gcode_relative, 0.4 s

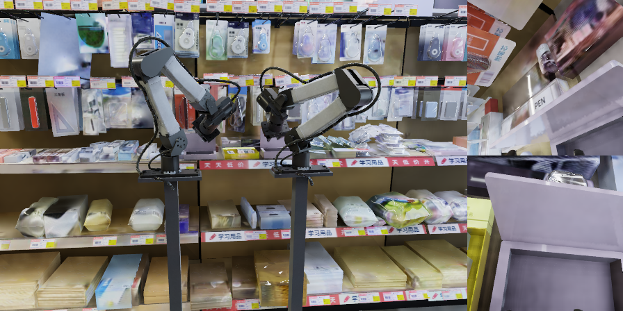R 207 -175 83, 74 -7 -66, 4 -99 15, 38. L 242 118 97, 86 24 -46, -21 -64 -74, 36. Camera -1194 157 329, 97 -12 -22, -12 -99 0

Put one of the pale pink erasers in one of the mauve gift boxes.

T1 G91 G1 X8.2 Y33.3 Z-2.3 A3.8 B0.0 C-1.5 S37.2
T2 G91 G1 X-3.1 Y27.3 Z-9.2 A-12.0 B0.5 C9.2 S36.0
